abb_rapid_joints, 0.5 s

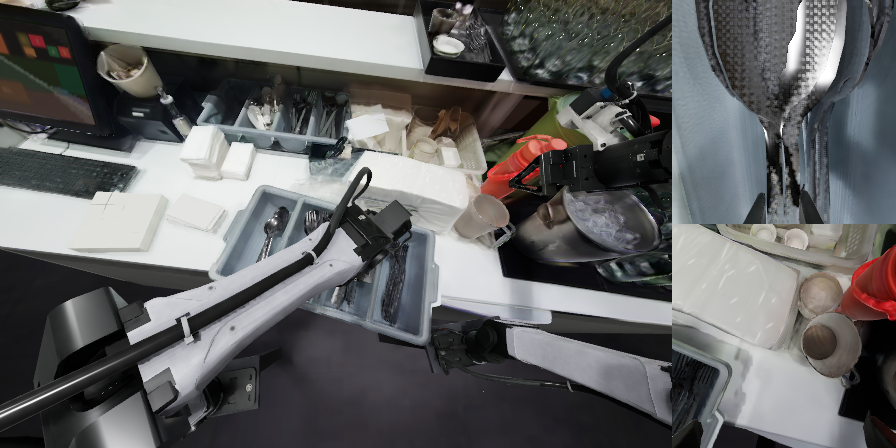R joints -13 77 99 -85 -5 -11, 270 -359 300, 46 -1 -89, -2 -100 1, 92. L joints -59 111 89 -61 -4 -33, 214 -20 87, 14 -8 -99, -44 -90 1, 18. Camera 84 60 569, 45 -12 -88, -14 -99 7
T_ROB_R: MoveAbsJ [-13.5,77.0,98.7,-85.3,-4.9,-11.1], vmax, fine, tool0;
T_ROB_R: g_MoveTo 91.8;
T_ROB_L: MoveAbsJ [-59.1,110.6,88.6,-60.7,-4.2,-32.5], vmax, fine, tool0;
T_ROB_L: g_MoveTo 17.8;

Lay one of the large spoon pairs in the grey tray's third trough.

T_ROB_L: MoveAbsJ [-58.6,111.8,86.6,-57.4,-5.0,-32.4], vmax, fine, tool0;
T_ROB_L: g_MoveTo 0.0;
